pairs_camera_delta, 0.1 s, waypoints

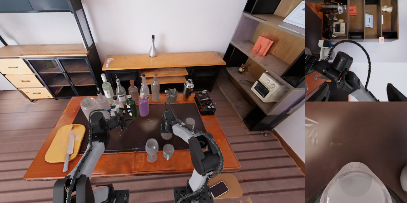R 110 201 919, -1 26 97, 100 -3 2, 76. L -113 73 703, 85 -38 37, -1 -71 -71, 80. Camera 872, 0 -70 -72

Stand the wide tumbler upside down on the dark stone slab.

R: position x=+2 y=+5 z=+4 rotation rx=-0.3 ry=+0.4 rz=+0.2 grip=-41 | L: position x=+0 y=+2 z=+4 rotation rx=+0.1 ry=+0.3 rz=+0.0
